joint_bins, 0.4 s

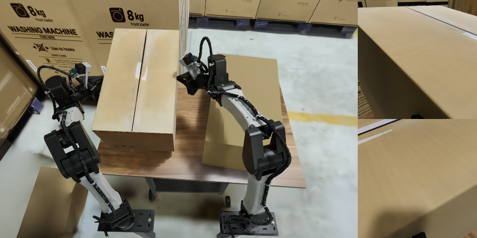R joints 17 110 93 -7 -41 -16, 490 35 275, 47 83 -31, 87 -50 -2, 0. L joints 31 110 78 25 72 7, 489 337 278, 75 -66 -4, -66 -75 0, 0. Camera -117 5 891, 55 3 -83, 3 -100 -2

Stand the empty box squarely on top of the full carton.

124 121 118 151 123 142 0 126 123 135 121 126 120 0
